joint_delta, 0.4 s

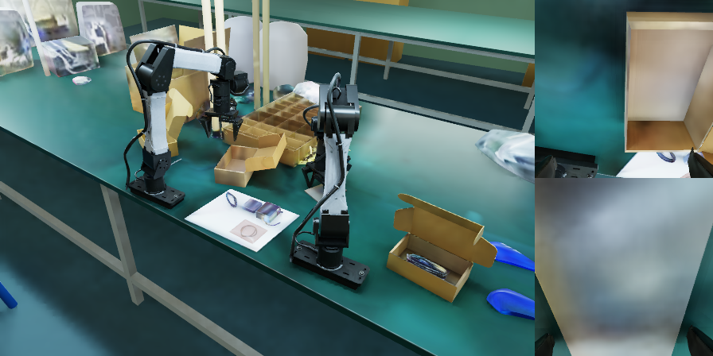R joints 28 114 72 -52 -4 55, 290 -139 14, -8 3 -100, -45 -89 1, 91. L joints -14 97 78 -80 6 -32, 256 227 134, -15 -6 -99, 31 -95 1, 91. Camera -732 -579 785, 71 44 -55, 53 -85 0

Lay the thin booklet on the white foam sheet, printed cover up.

R500502499497501490495 L499500500500500500501
